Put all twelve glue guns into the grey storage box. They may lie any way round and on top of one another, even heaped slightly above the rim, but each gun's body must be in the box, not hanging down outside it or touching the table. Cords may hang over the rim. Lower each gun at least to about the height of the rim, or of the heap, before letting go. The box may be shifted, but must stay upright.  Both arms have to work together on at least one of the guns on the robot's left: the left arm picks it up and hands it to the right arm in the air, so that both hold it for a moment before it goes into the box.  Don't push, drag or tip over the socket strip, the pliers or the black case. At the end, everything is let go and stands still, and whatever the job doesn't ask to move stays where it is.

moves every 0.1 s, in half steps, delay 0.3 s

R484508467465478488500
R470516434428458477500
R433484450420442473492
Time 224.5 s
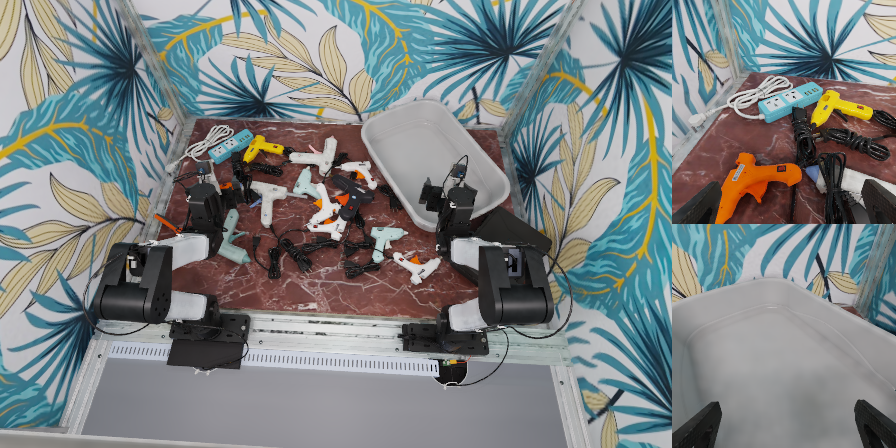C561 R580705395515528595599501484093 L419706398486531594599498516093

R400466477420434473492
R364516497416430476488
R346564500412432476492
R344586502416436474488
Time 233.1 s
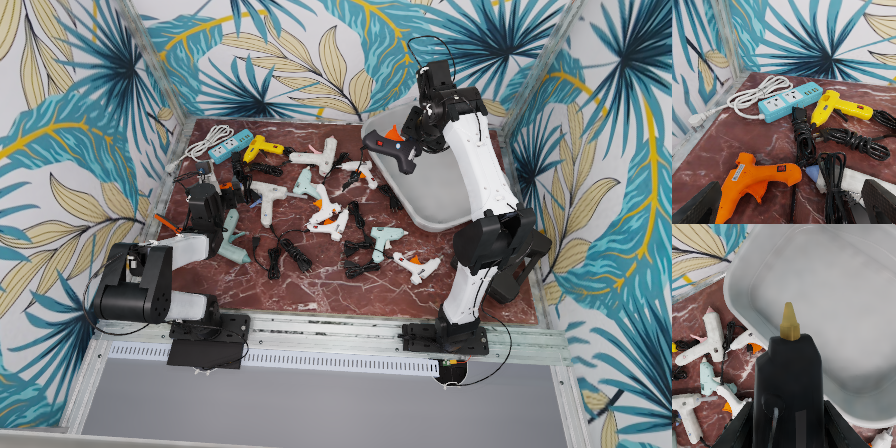C561 R557672402501587549586524456045 L419706398486531594599498516093

R638484461507596520490
R628506471505594518490
R588550492497578514490 L487536485458504509492
R553594511487564515490 L476572472415510518492
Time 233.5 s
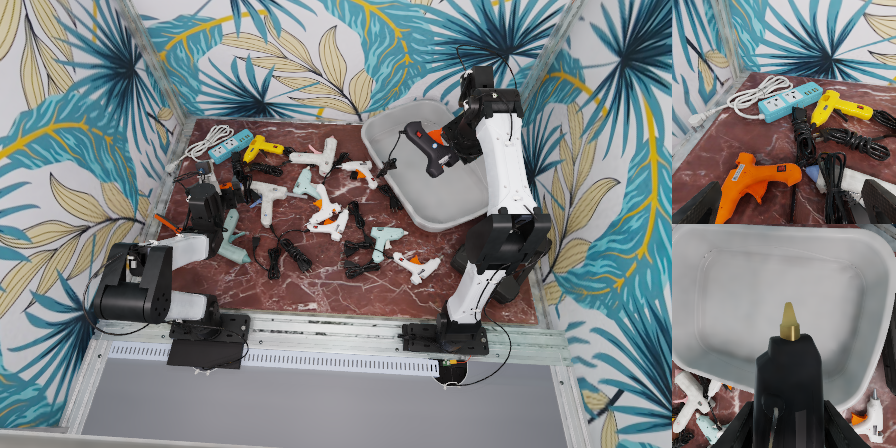C561 R580675396513592537556524421045 L419706398486531594599498516093

R518624533483548511490 L462566470391514517486
R497628550485538509490 L456556467381514512490
R494616561496530504490 L455564455370516503485
R492610565504524500490 L460576439363518495490
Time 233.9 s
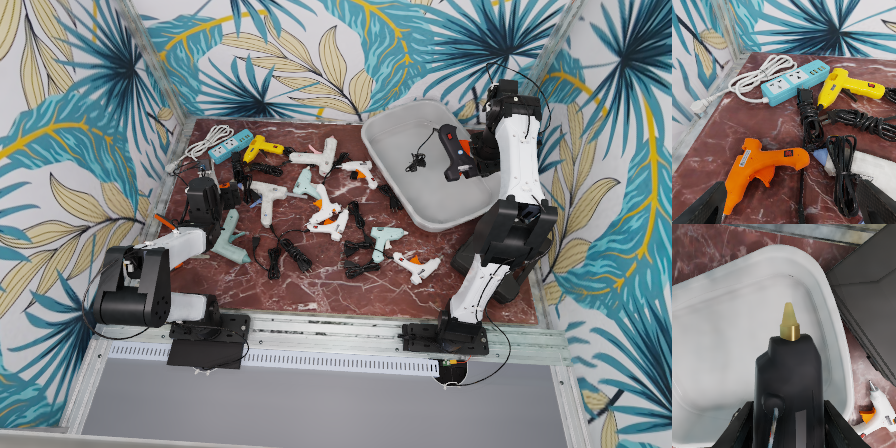C561 R598690391518597516512514402045 L417709398485548587599505515084

R493608549506516498490 L460568437365516483485
R494614534504512498490 L462552438370514475490
R497590520504506498490 L462538464396510473488
R499564516506504498490 L463530482418506473493
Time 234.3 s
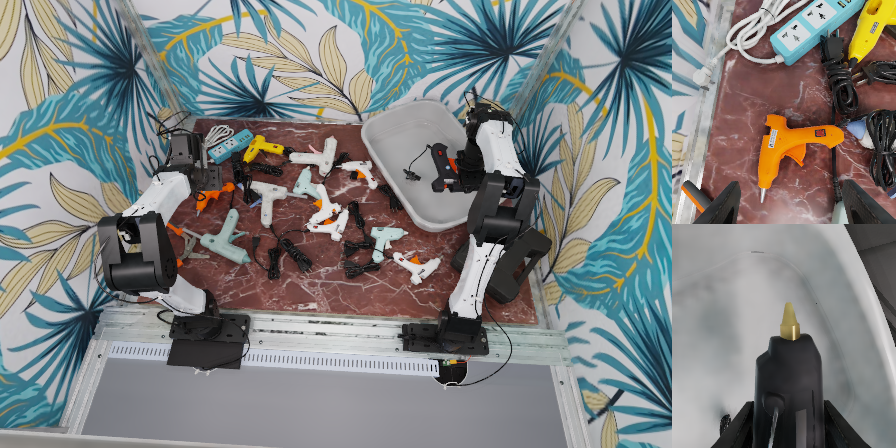C561 R597716396515599500498500400045 L407711402486584552599514506065

R502520524512502495490 L486522469445506480500
R502492530516502495490 L503512458463504484500
R502476530518500495490 L515506449473504490500
R502472526514500495490 L514502463482504493500
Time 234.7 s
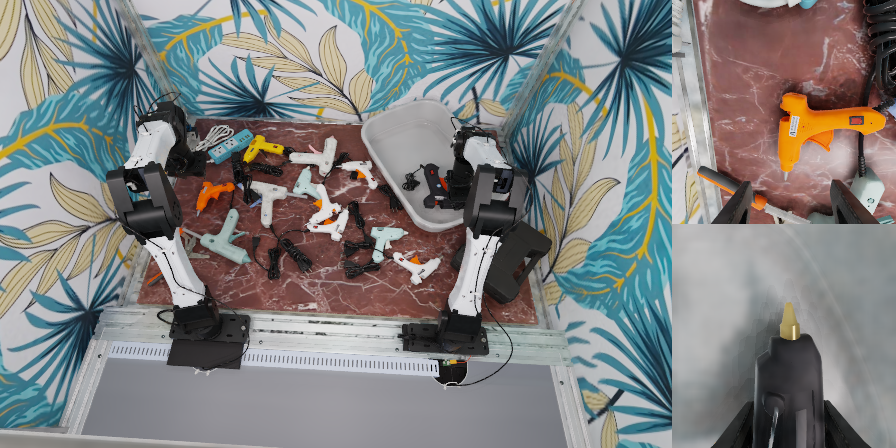C561 R596734394514599491494492400045 L399715406494599514600506500052

R501472522512500495490 L509500477488502495500
R501468520512500495490 L507500484492502495500
R501468520512500495490 L505500490494502496500
R501470520512500495490 L504502494
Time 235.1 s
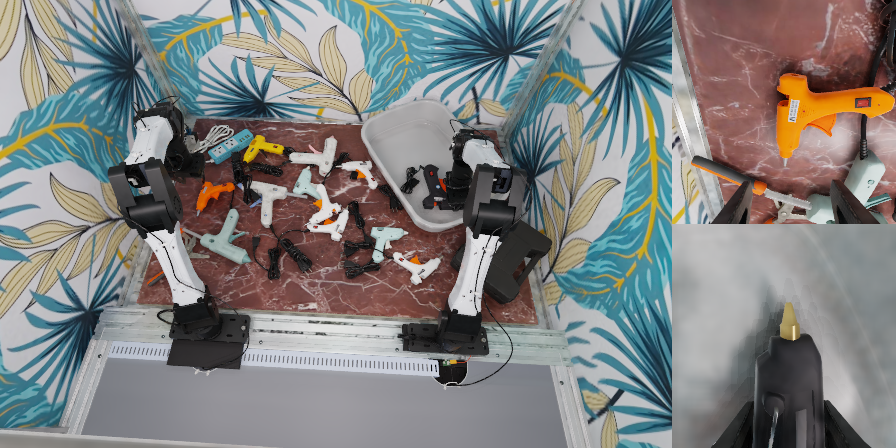C561 R596737395514599493493494400045 L398717403499600502600501498052

R503470518510500497490
R505472516510500497490
R505476512508500497490 L500504502
R502486504 L498504502
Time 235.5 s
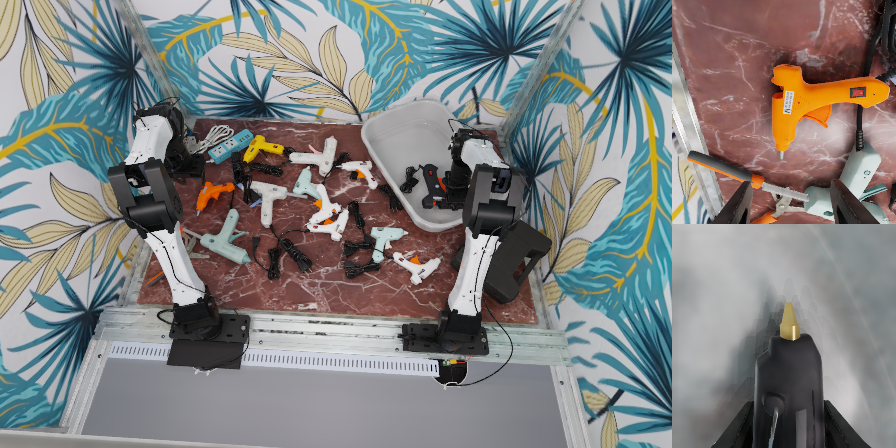C561 R595737396515599494493495400045 L399716401500600499600500497052

hold
R500504498
R500506498
R500506498
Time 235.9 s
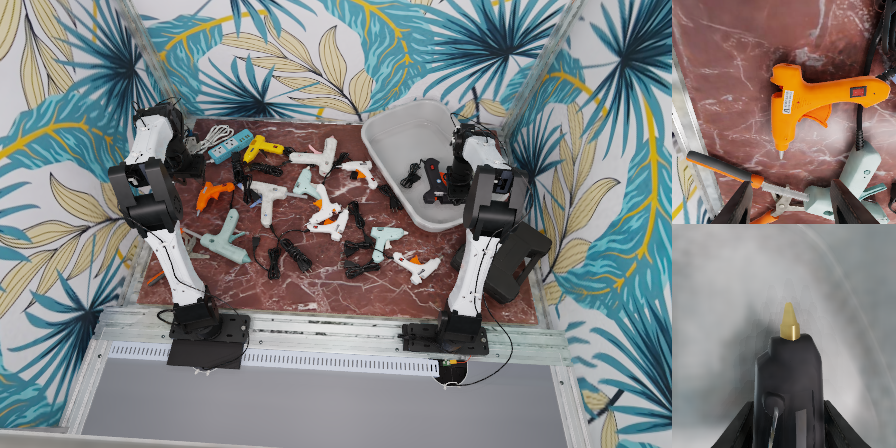C561 R596733398516599498493499400045 L399717401501600498600499497052

R500506498
R500506498
R500506498
R500506498
R500506498
R500504498
R500504498
R500504498
R500504498
R500504498498500502527 L496528506504506502500
R500504498498500502527 L495556510510510503500
R500504498498500502524 L496584502506510502500
R500504498 L496590494504508502500
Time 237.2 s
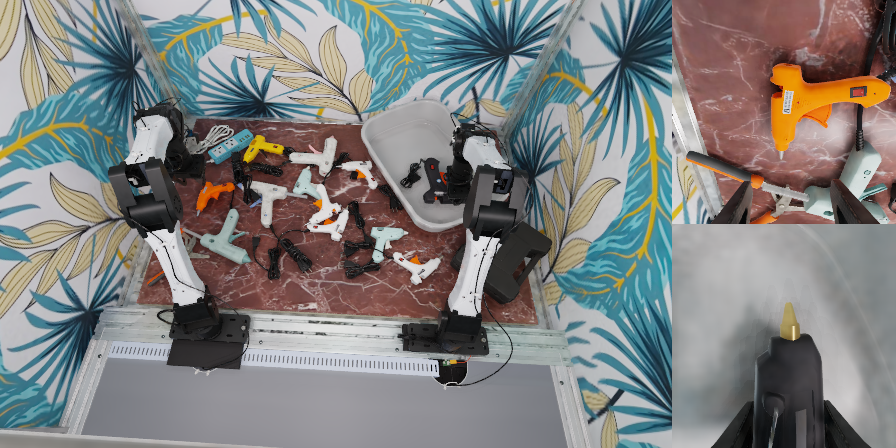C561 R596733398516599499493500400046 L399717401501600499600499497052

R500504498 L494576504506506502500
R498504498 L494572506506504502500
R498504498 L498566504502502500500
R498504498 L500560496
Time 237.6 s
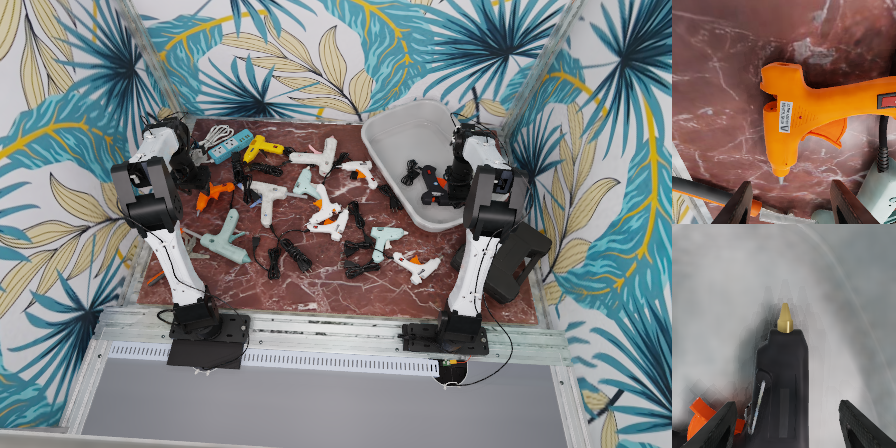C561 R596733398516599499493500400071 L399729399501600498600499492052

R498506496 L500542496
R498506496 L500524496
R498506496 L500512500
R500506496 L502510498
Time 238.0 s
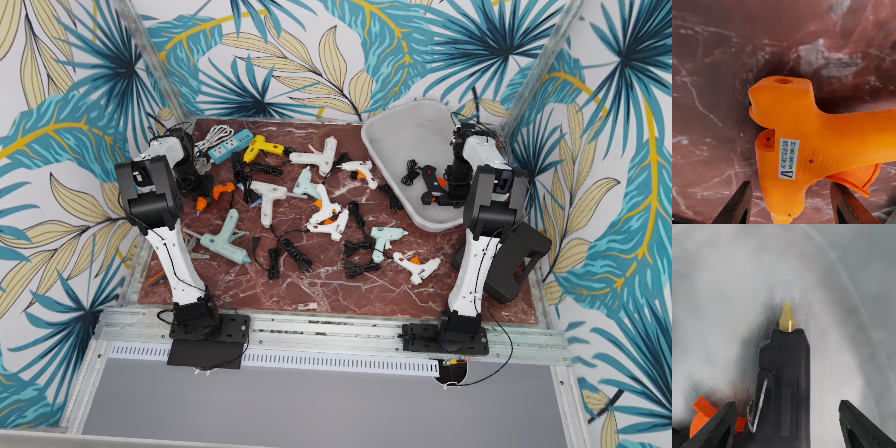C561 R596733398516599499493500400071 L399737400501600498600499491052

R500506496 L502510496
R500506496 L502510494
R500504496 L502508494
R500504498 L502504496
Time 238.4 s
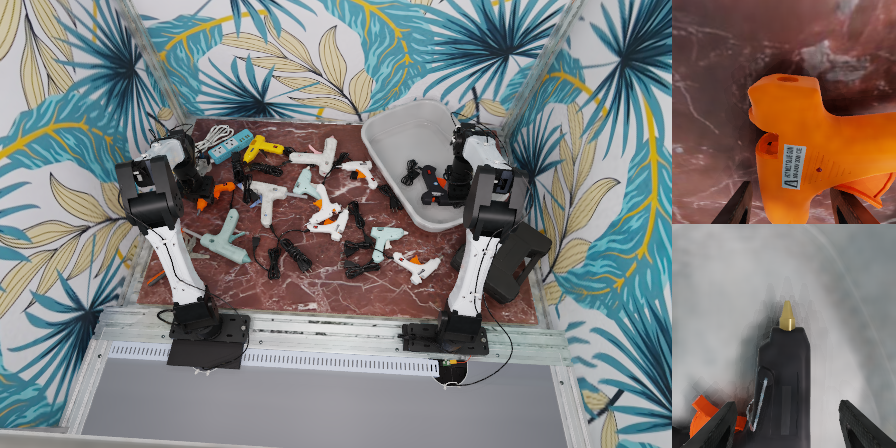C561 R595733398516599499493500400071 L399739400500600499600499491052

hold
hold
hold
hold
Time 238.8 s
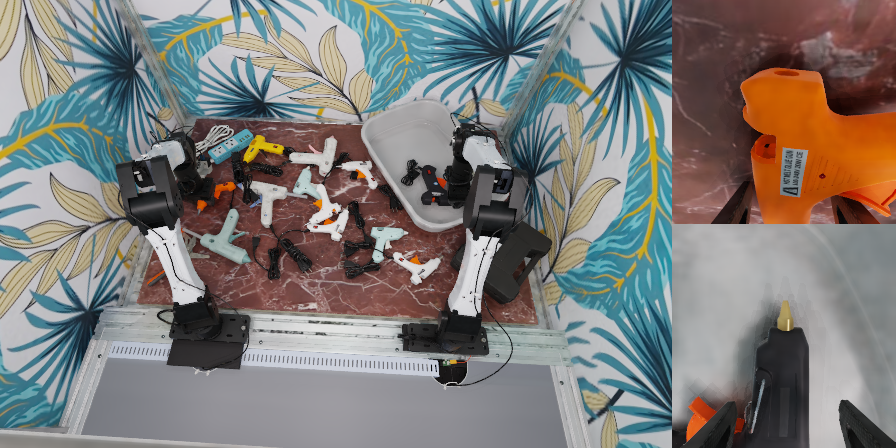C561 R595733398515599498493499400071 L399740399501600499600499491052

hold
L500498500498500500460
L500498500498500500460
L502498500498500500468
L500498500498500500472
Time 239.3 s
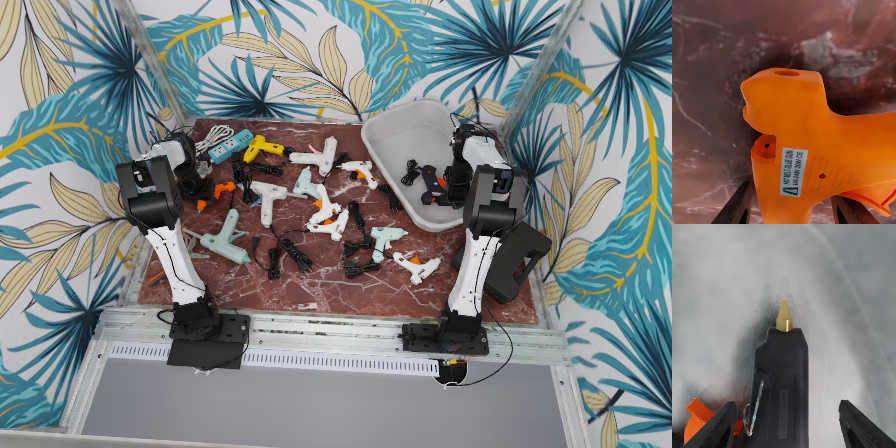C561 R595733398515599498493499400071 L399740399500600499600499491042

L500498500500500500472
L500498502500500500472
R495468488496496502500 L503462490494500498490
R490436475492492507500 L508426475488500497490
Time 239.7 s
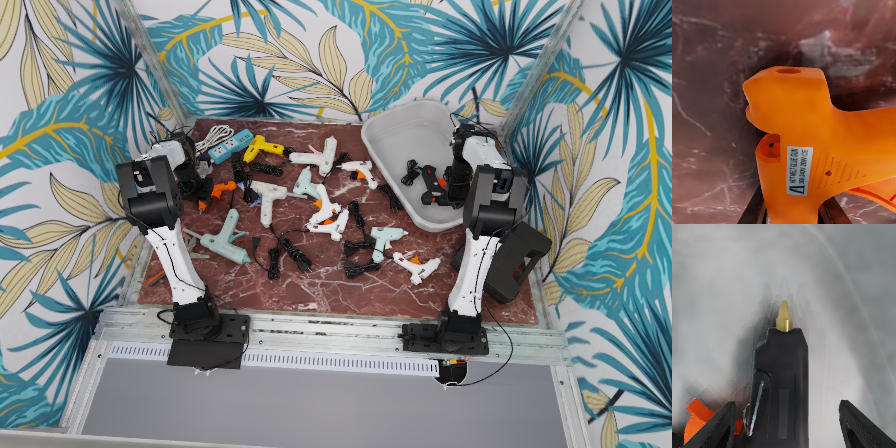C561 R595733398515599498493499400071 L399740399501600499600499490029

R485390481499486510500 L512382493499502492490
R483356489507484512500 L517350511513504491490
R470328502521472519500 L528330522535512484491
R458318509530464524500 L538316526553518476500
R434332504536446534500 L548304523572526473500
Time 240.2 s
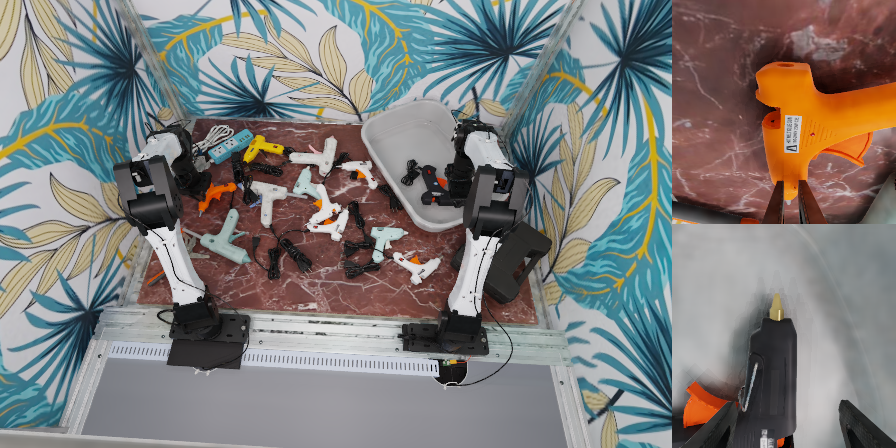C561 R594727396513599495498495400071 L400731399503600496600497491005

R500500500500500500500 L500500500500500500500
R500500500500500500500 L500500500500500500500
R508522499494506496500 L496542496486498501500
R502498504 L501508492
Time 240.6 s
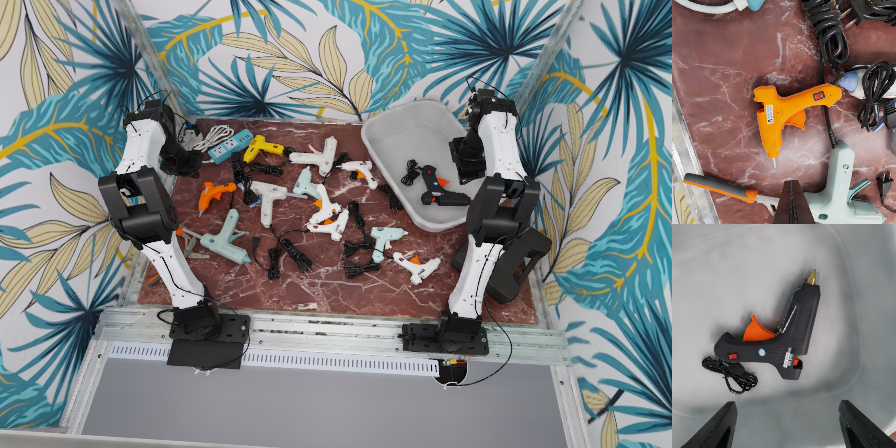C561 R589702400502599512513511402071 L404707403512597519598491484000

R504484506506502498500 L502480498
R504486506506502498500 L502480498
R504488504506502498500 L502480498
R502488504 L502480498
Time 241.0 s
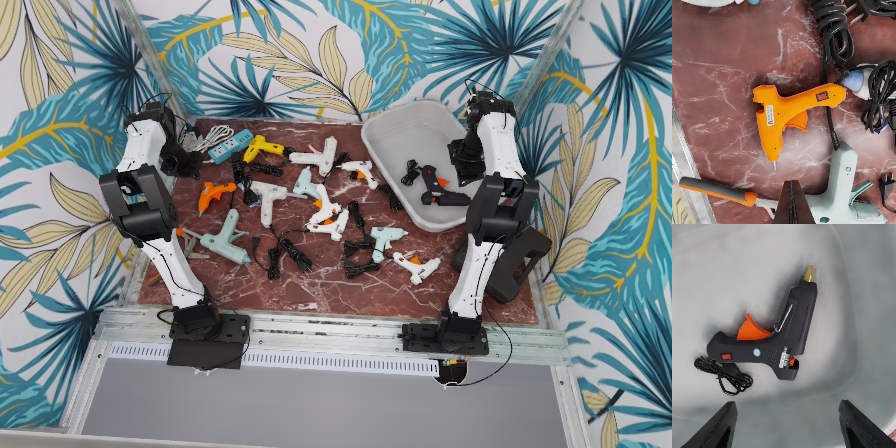C561 R589706400502600508513508401071 L403712403513598514598489485000

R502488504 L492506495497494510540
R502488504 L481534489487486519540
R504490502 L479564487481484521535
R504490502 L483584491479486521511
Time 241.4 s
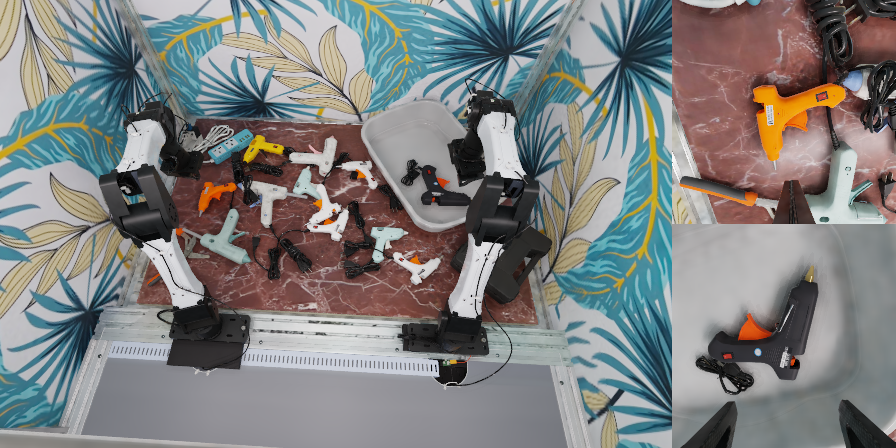C561 R589705400502600508513508401071 L403711403512598514598490485007

R502490500 L486596499483488517506
R502492500 L488602505485492513500
L488600505489494509500
L490594507494496506500
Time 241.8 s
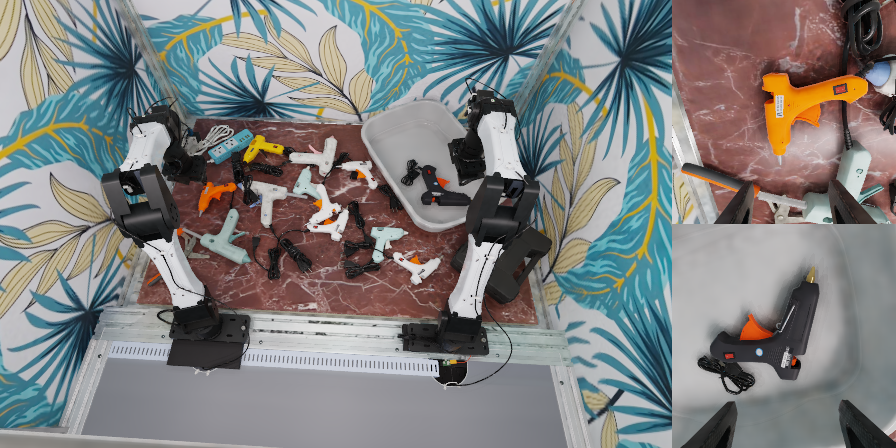C561 R590705400503600509513509401071 L401716401504600509600497491049

R500504498 L494588500494498504500
R500504498 L496582496492498505500
L496562500494498504500
R500504498 L496546500494498504500
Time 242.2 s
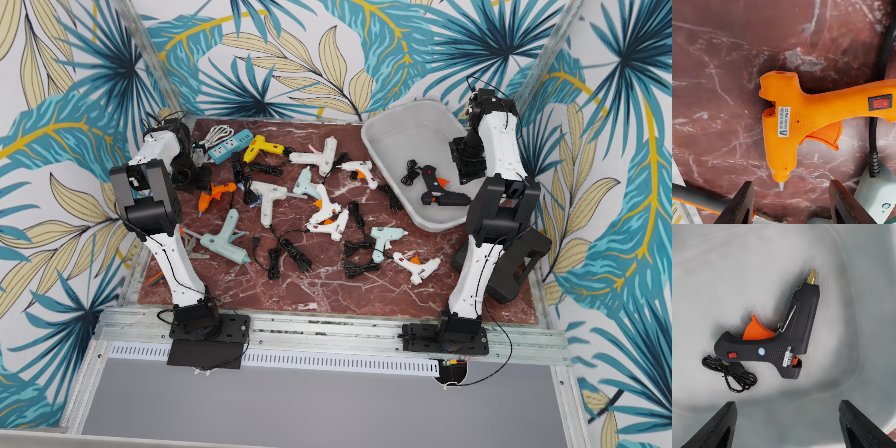C561 R590704400503599510513510401071 L401728400502600503600499494049

L498532502
L498528500
L498528498
L498528498
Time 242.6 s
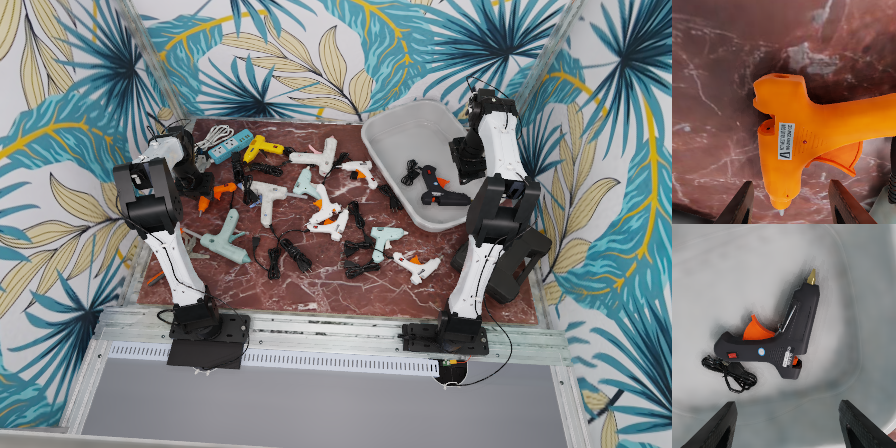C561 R590704400503599510513510401071 L401734400501600502600499494049

L498524496
L500516498
L500506498
hold
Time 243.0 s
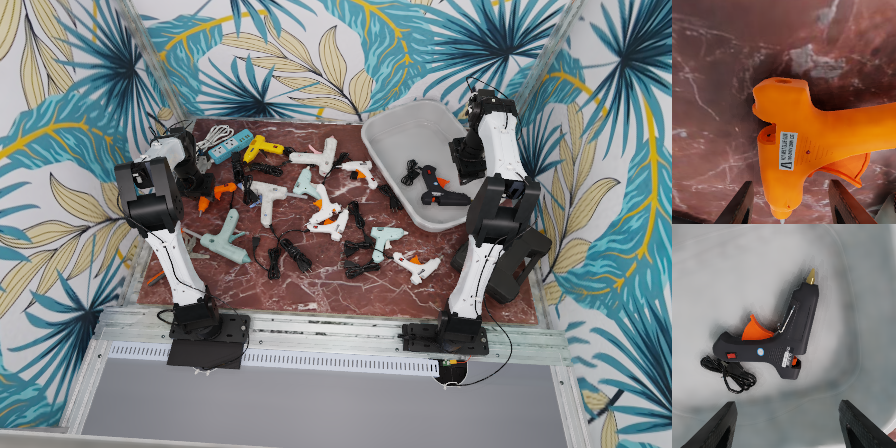C561 R590704400503599510512510401071 L401736400500600501600500495049

hold
hold
hold
hold
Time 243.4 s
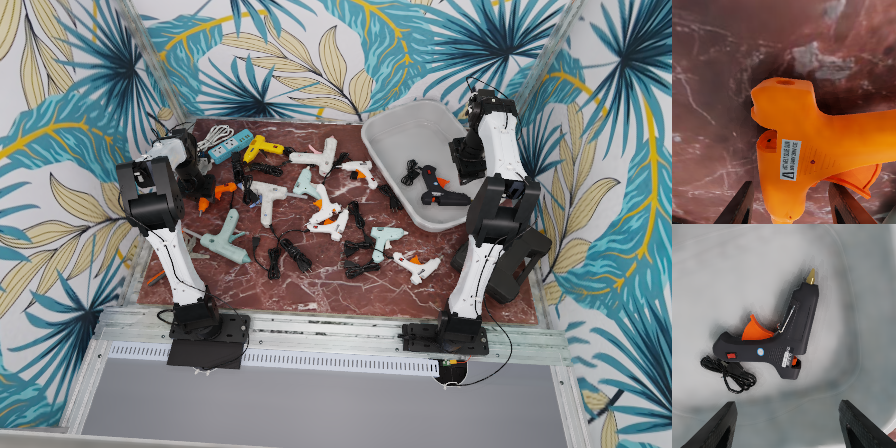C561 R590704400503599510512510401071 L400737400499600500600501495049

L502510498498502496500
L504520496496502494500
L504518498496502496500
L500512498
L500504500500502498460
L500500502502502498460
L500500500502502498470
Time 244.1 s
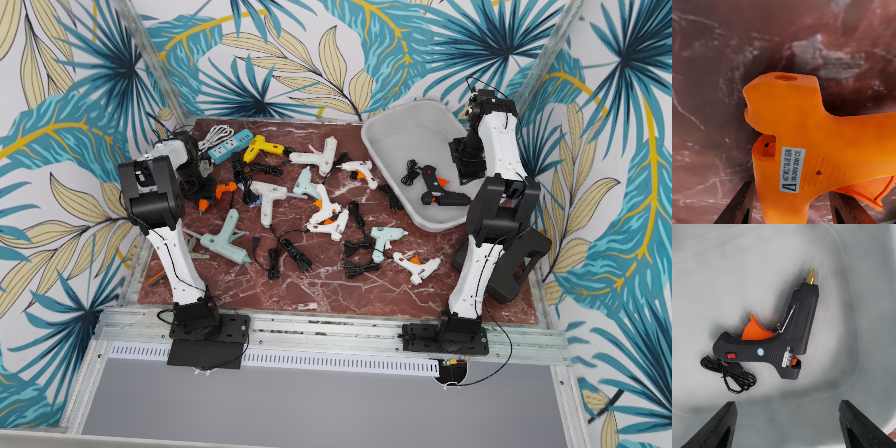C561 R590704400503599510512510401071 L400740399500600498600500495049

L500500502502500498472
L500498502502500498472
L500500502502500498472
R492476499504492506500 L505462490496500496490
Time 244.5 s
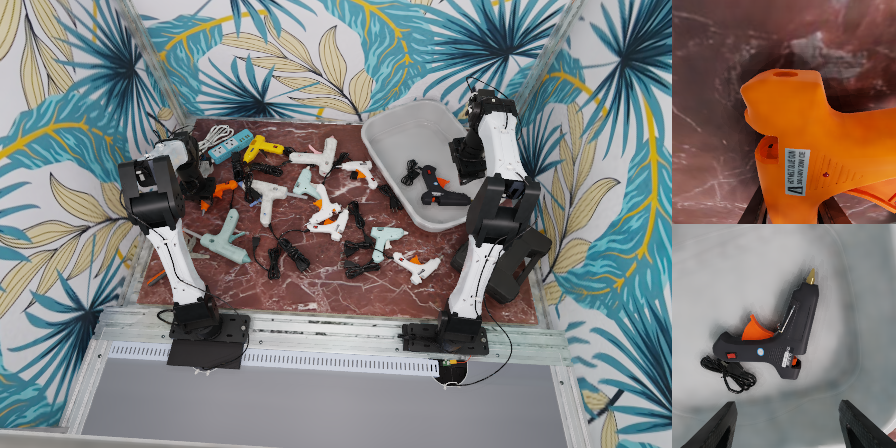C561 R590704400503599510512510401071 L400740399500600498600500494029

R486452497509482509500 L510426475489502493490
R470416500523468516500 L513380491499504490490
R456382505535458520500 L517340513513506489490
R436372506544444525500 L526308530539512481490
R420376507548434527500 L536292536557518476490
